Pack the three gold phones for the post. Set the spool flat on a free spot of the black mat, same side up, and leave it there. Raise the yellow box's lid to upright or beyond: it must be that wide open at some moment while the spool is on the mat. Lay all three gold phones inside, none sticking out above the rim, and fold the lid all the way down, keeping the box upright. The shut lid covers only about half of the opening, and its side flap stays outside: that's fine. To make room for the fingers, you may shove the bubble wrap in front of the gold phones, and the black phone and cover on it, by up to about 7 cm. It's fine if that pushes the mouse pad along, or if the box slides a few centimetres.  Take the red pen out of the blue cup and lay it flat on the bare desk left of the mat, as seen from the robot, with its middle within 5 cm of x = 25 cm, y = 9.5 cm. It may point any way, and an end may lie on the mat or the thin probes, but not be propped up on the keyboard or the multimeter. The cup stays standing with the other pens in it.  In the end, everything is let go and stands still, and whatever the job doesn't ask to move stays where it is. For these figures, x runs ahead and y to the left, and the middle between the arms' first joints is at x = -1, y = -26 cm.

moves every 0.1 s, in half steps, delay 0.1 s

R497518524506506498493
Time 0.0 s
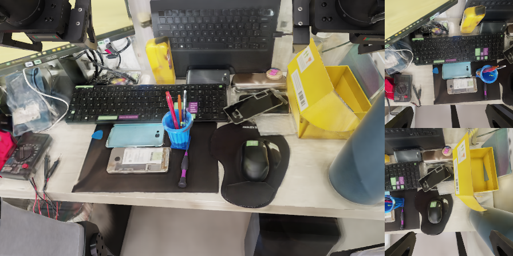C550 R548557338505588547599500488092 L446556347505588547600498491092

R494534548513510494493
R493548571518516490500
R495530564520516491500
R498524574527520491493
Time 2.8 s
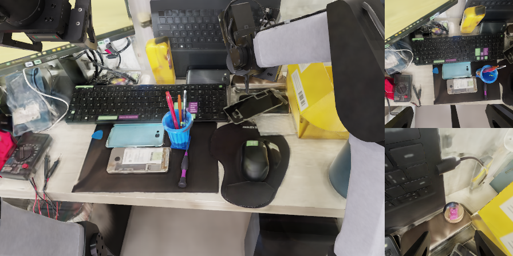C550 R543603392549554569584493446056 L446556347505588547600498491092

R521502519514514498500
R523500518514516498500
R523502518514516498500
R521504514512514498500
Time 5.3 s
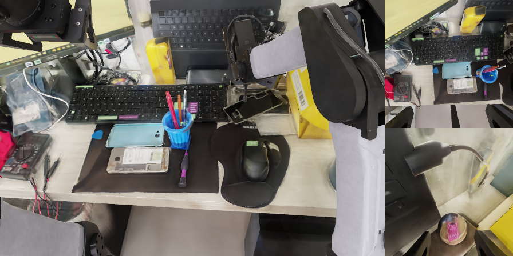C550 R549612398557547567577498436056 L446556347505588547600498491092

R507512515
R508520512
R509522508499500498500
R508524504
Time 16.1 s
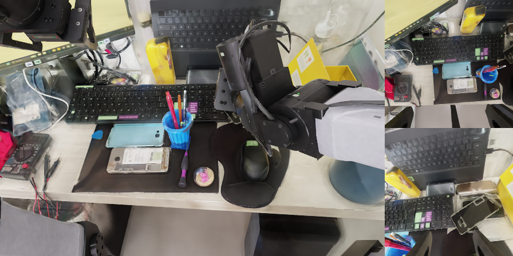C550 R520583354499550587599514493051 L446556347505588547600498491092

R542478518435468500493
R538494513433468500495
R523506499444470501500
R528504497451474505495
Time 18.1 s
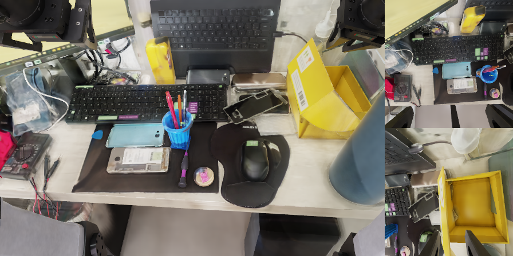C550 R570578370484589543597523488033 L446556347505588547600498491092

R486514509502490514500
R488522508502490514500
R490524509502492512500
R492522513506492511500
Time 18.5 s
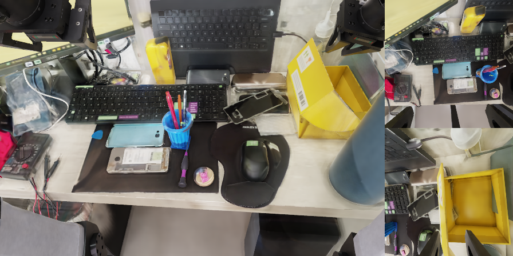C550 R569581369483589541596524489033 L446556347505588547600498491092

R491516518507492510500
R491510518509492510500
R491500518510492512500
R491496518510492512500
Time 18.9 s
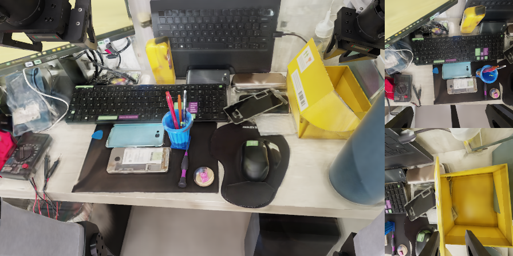C550 R570584369482590540596524489033 L446556347505588547600498491092

R491494518510492512500
R490494516509492510500
R488494516507492510500
R489496512507494510500
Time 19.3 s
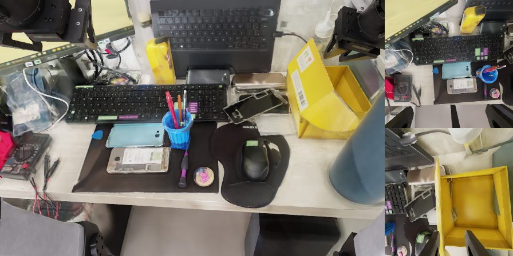C550 R570584370481589542596525490033 L446556347505588547600498491092

R490498509505496509500
R494500508502498506500
R497502503
R499504503
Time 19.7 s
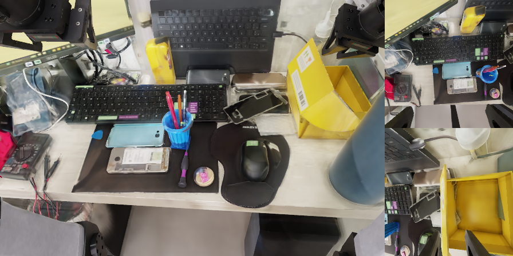C550 R569583371477587544596529493033 L446556347505588547600498491092

hold
hold
hold
R500496500
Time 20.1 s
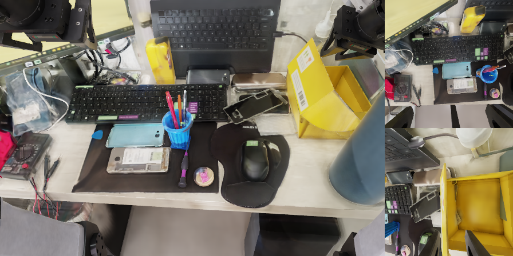C550 R568584371476587543595529493033 L446556347505588547600498491092

R500496500
R500496500
R500496500
hold
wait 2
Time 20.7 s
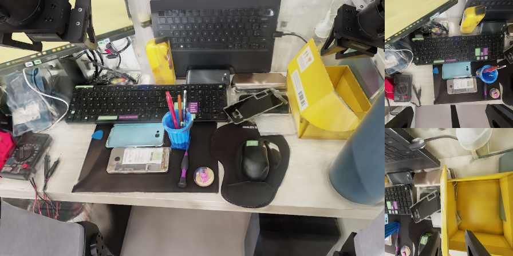C550 R568583371476587544595529493033 L446556347505588547600498491092

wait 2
R492512496500500506495
R484526495500500515495
R477536495500498521492
R473540494502498525494
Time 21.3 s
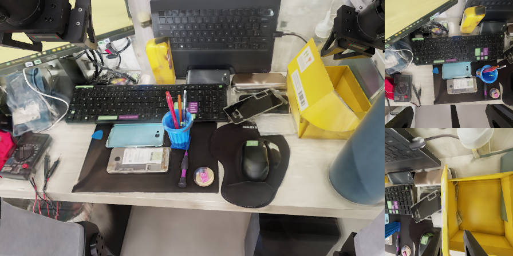C550 R568585371474587543595531493027 L446556347505588547600498491092

R477528499505500523500
R484516503507500517500
R485510505507500515495
R485510507508500512495
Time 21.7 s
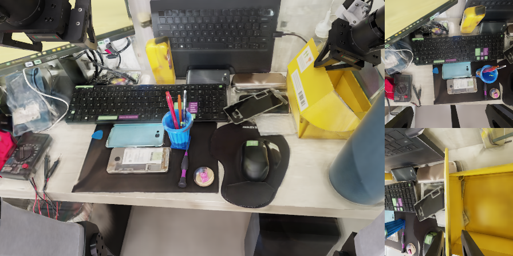C550 R565590370467585542592539493022 L446556347505588547600498491092

R485516505506500511493
R486520502504502511495
R484518503504502511500
R486516502503500510500
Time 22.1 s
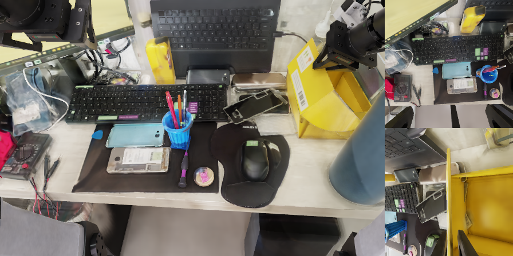C550 R564591371465583543591541494015 L446556347505588547600498491092

R487512500502500508500
R490508501504500507500
R489508499502500508500
R491508497502500506500
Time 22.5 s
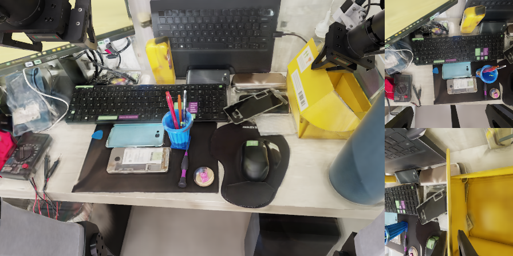C550 R564592371464583544590543493015 L446556347505588547600499491092

R491508497502500506500
R491506497
R494498500
R497492503
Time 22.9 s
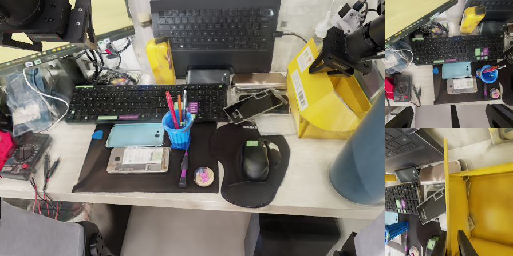C550 R563594371462582543589545493015 L446556347505588547600499491092

R501490502
R500492500
R499492498
R499492498
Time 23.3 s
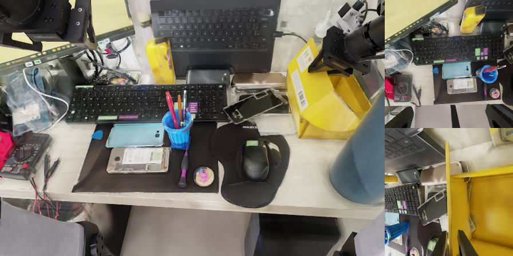C550 R563594371462581544589545493015 L446556347505588547600499491092

R501494497
R501494497
R501496497
hold
hold
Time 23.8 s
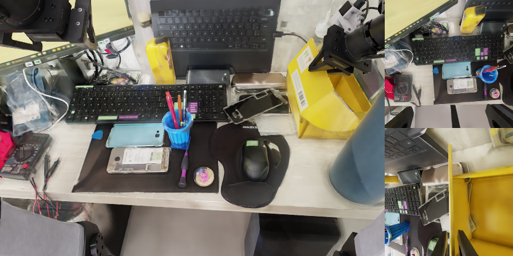C550 R563593371462581545589545494015 L446556347505588547600499491092

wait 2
R499502498500498500495
R499502498500498500495
R499502498500500500495
R499502498500500500495
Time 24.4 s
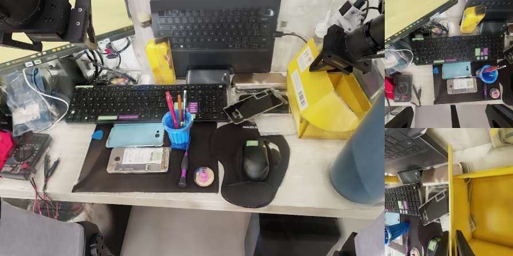C550 R563593371462581545589545494009 L446556347505588547600499491092

R499500498500498500495
R500500500500500500495
hold
hold
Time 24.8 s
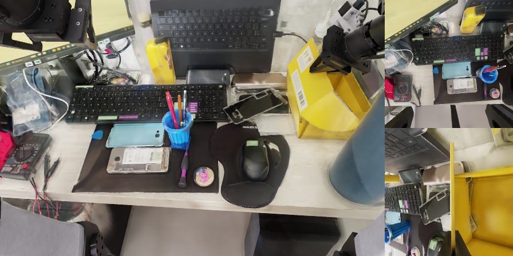C550 R562593371461581544589546494004 L446556347505588547600499491092

R496492501499500490506
R492482501499500484500
R494480502498502475500
R492478502497502472500
R494478502497504472500
R497476503497504472500
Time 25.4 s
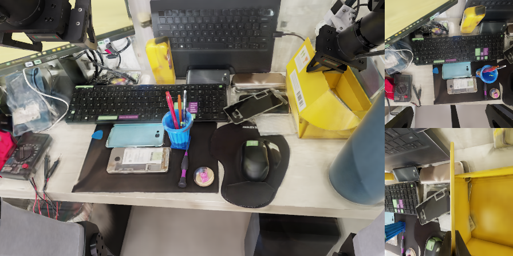C550 R560593371468584543593537495004 L446556347505588547600499491092

R499476503499506471500
R499476503498506469500
R499478503498506469500
R501478502498506469500
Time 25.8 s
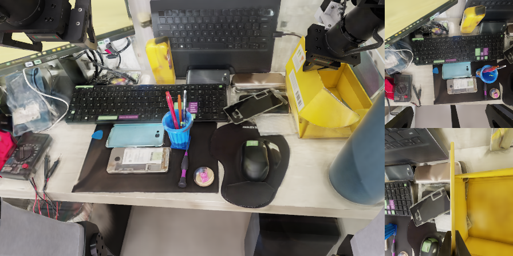C550 R558592371479588542597525495004 L446556347505588547600499491092

R501478502499506471500
R501478502500506468500
R501480502500506468500
R501480502500506468500
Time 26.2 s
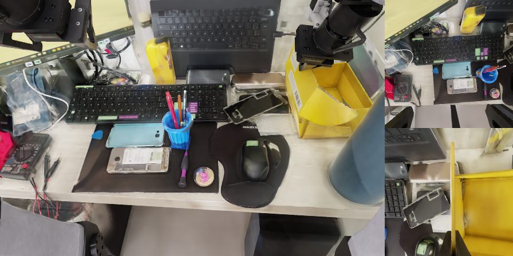C550 R556592371490590542599513496004 L446556347505588547600499491092

R503480501500506468500
R503480503500506468500
R503482503500506468500
R503484503500506468500
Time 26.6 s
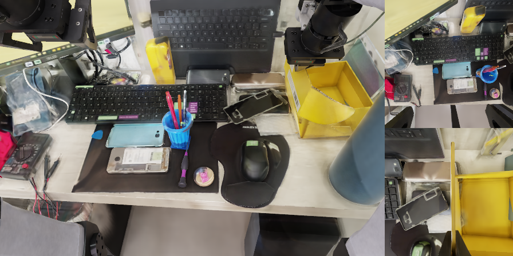C550 R553591371501591541600500497004 L446556347505588547600499491092

R508484504500506475500
R510484505500506481500
R514486506500508487500
R513486508501506491500
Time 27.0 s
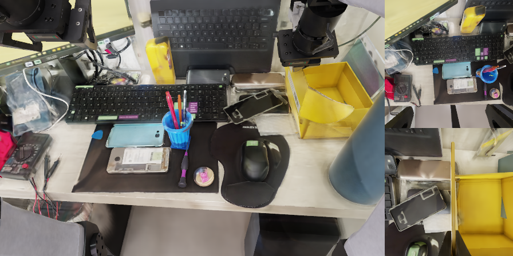C550 R553591371509591541600491497004 L446556347505588547600499491092

R509488510502506493500
R509488508502506493500
R507490508502504493500
R504498505
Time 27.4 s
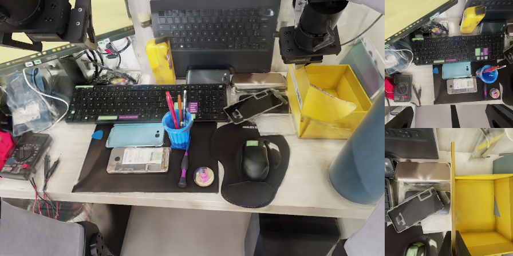C550 R554589371512590542599489495004 L446556347505588547600499491092

R503504503
R503508501
R501510502
R501508502
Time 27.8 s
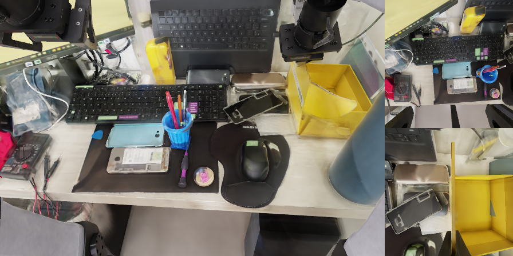C550 R554588371514590542599487494004 L446556347505588547600499491092

R500508500
R500504500
hold
hold
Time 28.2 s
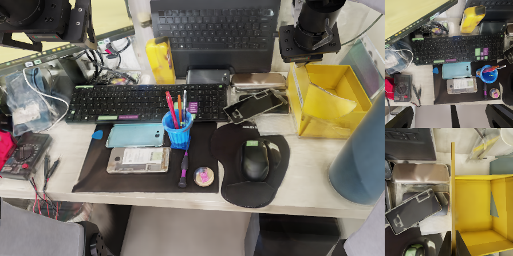C550 R554589372514590541599487494004 L446556347505588547600499491092

R500502500498500501520
R500502500498500501520
R500502500498500501513
hold
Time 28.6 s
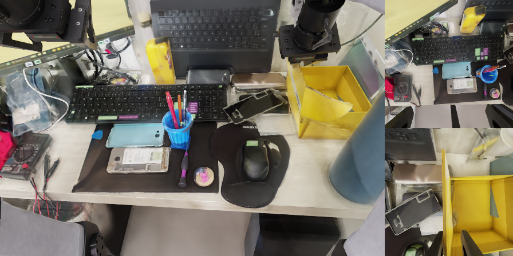C550 R554589372514590541599487494023 L446556347505588547600499491092

hold
hold
R495454491513500500500
R490406482527498500500
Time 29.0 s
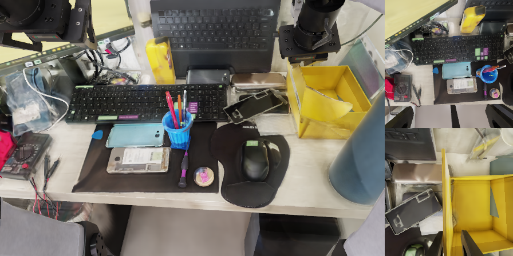C550 R554589372514590541599487494023 L446556347505588547600499491092

R480402492515486500500
R475406500503474501500
R470442510489462499500
R463498503474454498500
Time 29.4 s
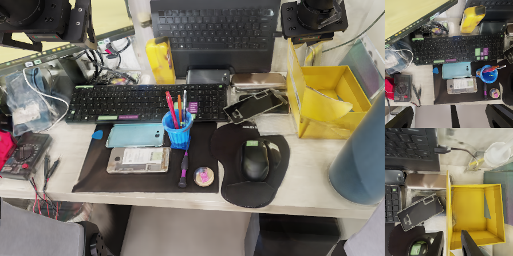C550 R552575373513586549599487498023 L446556347505588547600499491092

R457546491463446495500
R452552488465442494500
R450538489470440497500
R450526495475440500500
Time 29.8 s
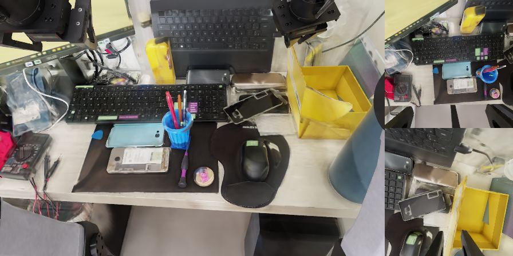C550 R548579375507592538597484520023 L446556347505588547600499491092

R453526498477440499500
R455532496475440500500
R458540494476438497495
R463542495480438496495
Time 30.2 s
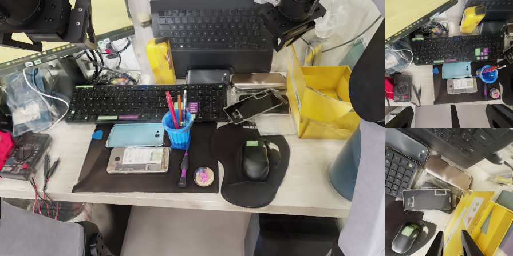C550 R543582378501595530588485545023 L446556347505588547600499491092

R467546496486438494493
R472548498491438492500
R477552505495438491494
R480562509495436491500
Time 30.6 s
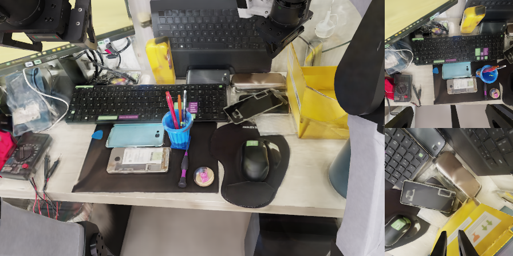C550 R541587378500597524572483567015 L446556347505588547600499491092

R482568516497436490495
R482570523499436490500
R483570524501436489500
R485570524503436489500
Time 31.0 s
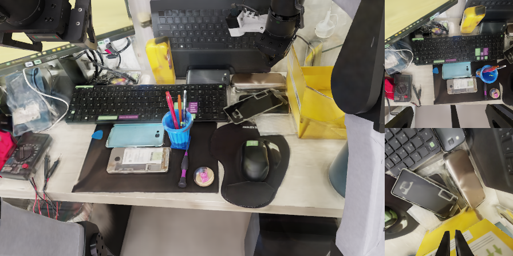C550 R540595380500598521550482585009 L446556347505588547600499491092

R487568525503438489500
R487570525503438489500
R487570525501444489495
R490568520499454490495
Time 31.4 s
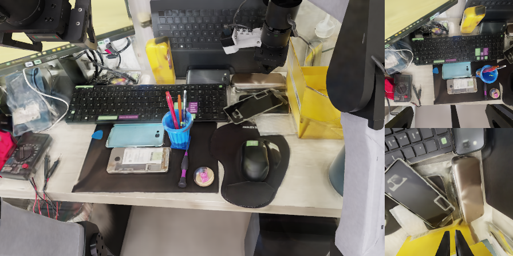C550 R539603383500598522525479595006 L446556347505588547600499491092

R490560516498464492500
R491554511496474495500
R492548507495484497500
R493544504493488498500
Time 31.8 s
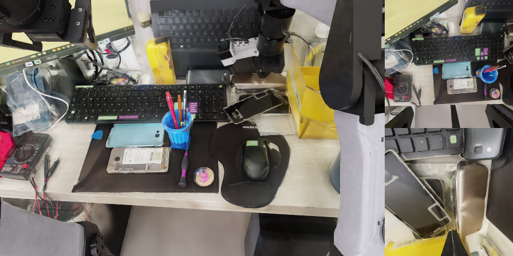C550 R539609386500598521510479597000 L446556347505588547600499491092

R493540504494492500500
R492534507496492499500
R492526509498494501500
R491520511498494501500
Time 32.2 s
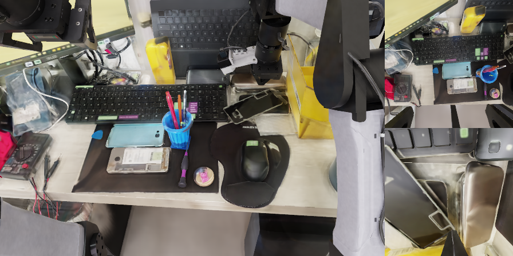C550 R539615386501599516508484598000 L446556347505588547600499491092

R493516511501494502500
R492512509501494502500
R492510502501494502500
R492510502
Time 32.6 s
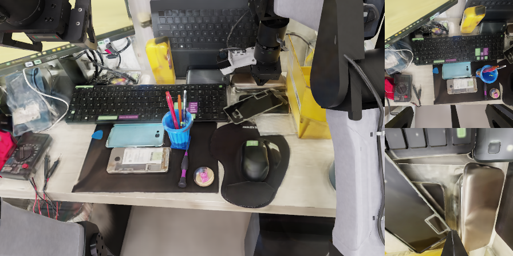C550 R539616387501599516508484598000 L446556347505588547600499491092

R492510502
R492510502
R494510500
R494510500
R494510496
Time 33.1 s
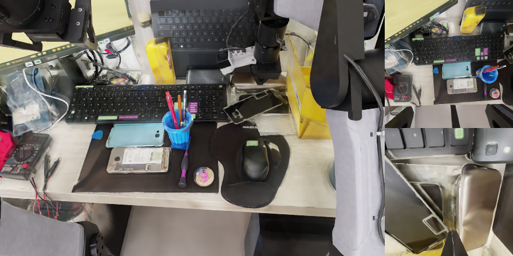C550 R539615388501598518506482598000 L446556347505588547600499491092

R496510493
R496510493
R498508492
R496504495
